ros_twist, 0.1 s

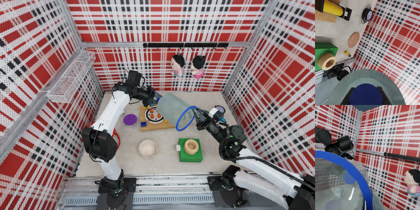R 245 -99 369, 65 66 38, 64 -75 19, 11. L 347 57 327, 10 -88 -46, 43 -37 82, 31. Camera -140 91 837, 66 -2 -75, -2 -100 1

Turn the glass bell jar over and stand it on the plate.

right_twist: {linear: {x: 0.006, y: 0.005, z: -0.015}, angular: {x: -0.05, y: 0.06, z: -0.01}}
right_gripper: {position: 0.040}
left_twist: {linear: {x: -0.003, y: -0.002, z: -0.005}, angular: {x: -0.03, y: 0.01, z: -0.02}}
left_gripper: {position: 0.020}
